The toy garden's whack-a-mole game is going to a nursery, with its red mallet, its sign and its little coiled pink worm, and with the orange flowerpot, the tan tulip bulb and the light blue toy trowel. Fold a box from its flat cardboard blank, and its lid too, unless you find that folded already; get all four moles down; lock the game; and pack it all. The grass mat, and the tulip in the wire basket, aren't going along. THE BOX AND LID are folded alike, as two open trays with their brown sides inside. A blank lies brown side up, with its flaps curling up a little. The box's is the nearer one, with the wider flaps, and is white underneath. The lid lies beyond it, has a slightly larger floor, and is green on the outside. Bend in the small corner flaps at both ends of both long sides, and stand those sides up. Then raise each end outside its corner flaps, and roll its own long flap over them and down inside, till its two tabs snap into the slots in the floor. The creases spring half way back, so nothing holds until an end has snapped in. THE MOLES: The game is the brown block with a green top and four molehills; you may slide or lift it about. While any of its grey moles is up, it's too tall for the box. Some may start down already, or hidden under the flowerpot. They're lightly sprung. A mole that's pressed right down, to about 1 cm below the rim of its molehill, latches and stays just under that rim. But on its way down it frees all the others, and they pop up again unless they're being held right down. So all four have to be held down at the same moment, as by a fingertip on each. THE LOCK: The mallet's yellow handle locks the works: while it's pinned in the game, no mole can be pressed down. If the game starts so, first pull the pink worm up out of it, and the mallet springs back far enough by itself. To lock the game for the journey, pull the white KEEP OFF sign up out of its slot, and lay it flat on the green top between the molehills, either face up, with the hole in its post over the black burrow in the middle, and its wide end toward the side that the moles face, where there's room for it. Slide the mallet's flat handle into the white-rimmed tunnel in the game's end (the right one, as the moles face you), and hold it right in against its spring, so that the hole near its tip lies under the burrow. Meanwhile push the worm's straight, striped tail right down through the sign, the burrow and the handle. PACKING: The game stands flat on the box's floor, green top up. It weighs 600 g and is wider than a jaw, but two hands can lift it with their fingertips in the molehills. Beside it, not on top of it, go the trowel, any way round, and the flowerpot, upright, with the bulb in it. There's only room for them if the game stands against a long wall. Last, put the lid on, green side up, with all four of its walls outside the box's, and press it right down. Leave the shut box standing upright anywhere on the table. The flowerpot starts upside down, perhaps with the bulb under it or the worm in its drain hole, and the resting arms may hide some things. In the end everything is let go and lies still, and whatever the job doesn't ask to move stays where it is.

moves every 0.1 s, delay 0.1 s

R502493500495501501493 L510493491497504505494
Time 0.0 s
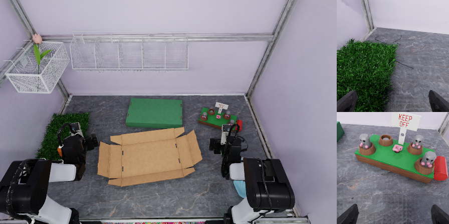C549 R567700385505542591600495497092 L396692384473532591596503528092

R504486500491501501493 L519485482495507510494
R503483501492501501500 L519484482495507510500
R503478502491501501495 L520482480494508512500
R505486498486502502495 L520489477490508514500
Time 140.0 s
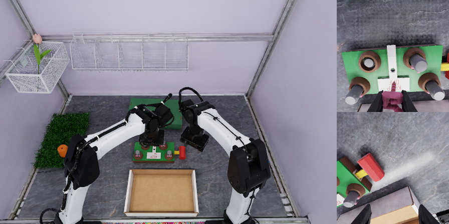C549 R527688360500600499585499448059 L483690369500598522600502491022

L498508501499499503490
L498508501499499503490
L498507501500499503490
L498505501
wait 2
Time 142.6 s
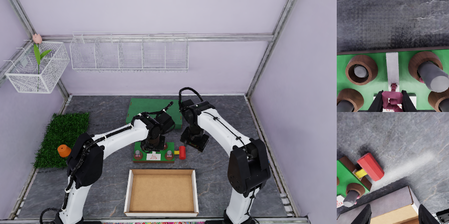C549 R527688360500600498585499448059 L483701368497598522600505492022

L500508499
L501507499
L501507499
L501507499
L501506499
L501506499
L501506499
L501506499
L500502500
L499498500
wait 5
L501499499499500499514
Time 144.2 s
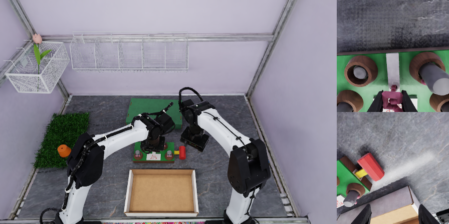C549 R527688360500600499585499448059 L482702368496597522600505492022

L501499499499500499506
hold
hold
hold
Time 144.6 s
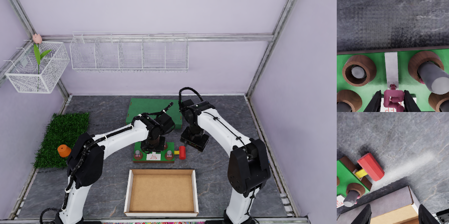C549 R527687360500600499585499448059 L483702368497598521600504492028

hold
hold
L500498500500500500513
L500498500500500500513
L500498500500500500507
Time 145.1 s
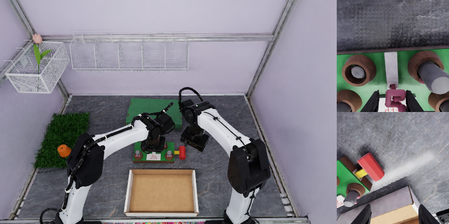C549 R527687360500600499585499448059 L483702368497598521600504492040

hold
hold
hold
L500488501
L501479502
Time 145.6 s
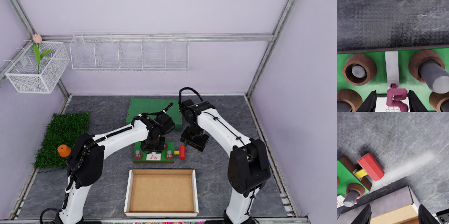C549 R527687360500600499585499448059 L483701368497598521600505492040

L501471502
L499468501
R493500502498504501500 L491479497496493500500
R486501504497507502500 L485488495492485500500
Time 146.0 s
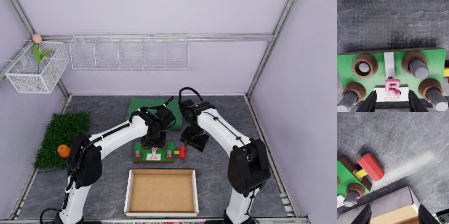C549 R527687360500600499585500447059 L484692370499597523600502493040

R480503506495510503500 L480496494488478499505
R477511504492511503500 L478500495487474498505
R477515501489512503500 L479504495486473498506
R477515500489512503500 L480507493485473498500
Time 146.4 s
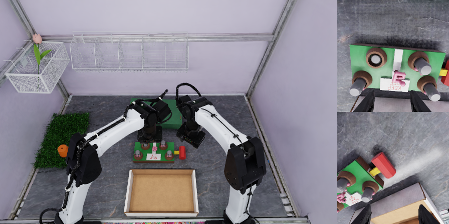C549 R521685363495600498579503439059 L479688370499599514599499514046

R477512501490512503500 L482506492485473497500
R476512501490512503500 L483504492485472497500
R476513501490512503500 L483503492485472497505
R477514500489513503500 L484503493485472497505
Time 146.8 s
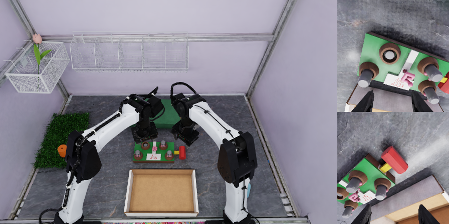C549 R514686366489599494571504430059 L474687370502600503592497540050

R478516499490513502500 L487506493487474496500
R478517499491512502500 L491509494488475496500
R478518498492512501500 L495511495489476495500
R478518499493512501500 L496512494489476495500
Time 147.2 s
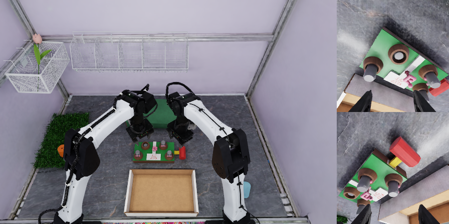C549 R508687367484598490563502422059 L471686370508600495579497561052

R479518501493511502500 L496513495490477496500
R481517502494510502500 L497510497492479496500
R483517503495509501500 L498508498494482496500
R487515502496506500500 L499506498496487497500
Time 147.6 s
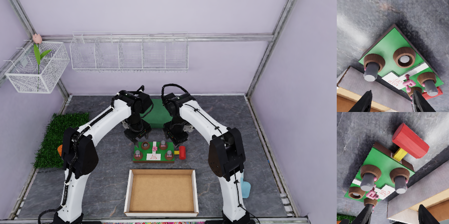C549 R503688367481598489554500416059 L470689370512599489566500575052

R488515501496505500500 L498504498496489497505
R488515501496505500500 L498501499497490497505
R488517502496505500500 L497501498497489497500
R487517502496505500500 L497501498497488497500
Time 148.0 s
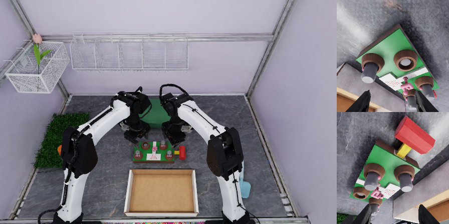C549 R501689367480597489550500413059 L469691370516598488559501581057

R488517501496504500500 L497499497497490497500
R491516501497502500500 L498496498499492497500
R494515500497501500500 L499494498500495498500
R496514500497500499500 L499495497500497499500
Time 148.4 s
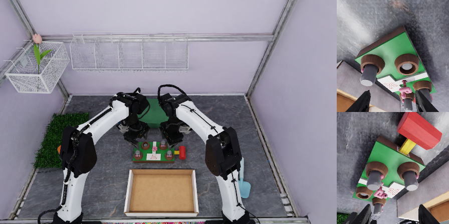C549 R499689368478597489547501412059 L469692370518598487553502585057

R497514499497500499500 L499494497
R497514499497500499500 L498494497
R497514499497500499500 L498494497
R497515499497500499500 L499494497
R497515499497500498500 L498494497
R498515499497500498500 L498495497
R498515498496500498500 L499494497
R498515498496499498500 L499494497
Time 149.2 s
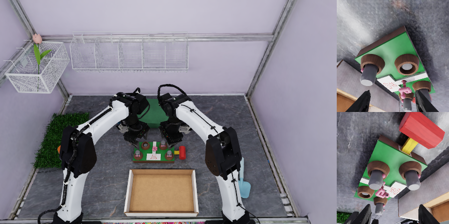C549 R498689368478597489546501411059 L469692370518598487552502585057

R498515498497499498500 L499494497
R498514499497499498500 L499494497
R497515499497499498500 L499494497
R498515498496499498500 L498495497
R498515498497499498500 L498496497
R497514498497499498500 L498499498
R498515498497499498500 L498502498
